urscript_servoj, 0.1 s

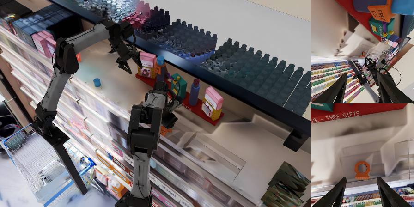R joints 30 111 79 -41 12 37, 383 -121 86, 34 -4 -94, -16 -99 -1, 70. L joints -6 131 132 -81 40 -42, 458 141 216, 6 -66 -75, 50 -63 59, 66. Camera -190 -532 1023, 50 42 -75, 64 -77 0
servoj([0.5193, 1.9391, 1.3706, -0.7170, 0.2084, 0.6483]) # right
rq_move(62) # right
servoj([-0.1122, 2.2869, 2.3032, -1.4120, 0.7009, -0.7273]) # left
rq_move(72) # left

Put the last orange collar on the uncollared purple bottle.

servoj([0.5370, 1.9452, 1.3379, -0.7172, 0.2032, 0.6746]) # right
